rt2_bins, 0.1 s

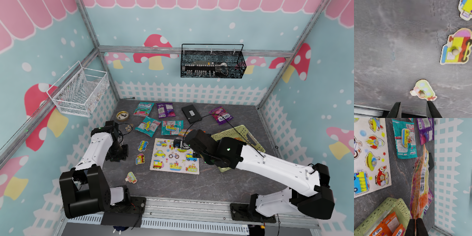R 238 -18 263, 74 19 -65, 67 -5 74, 4. L 190 355 101, 0 -1 -100, 26 -97 0, 28. Camera -117 55 833, 64 3 -77, 6 -100 1

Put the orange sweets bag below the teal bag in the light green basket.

0 134 110 132 122 126 104 254 128 128 128 128 128 128 179
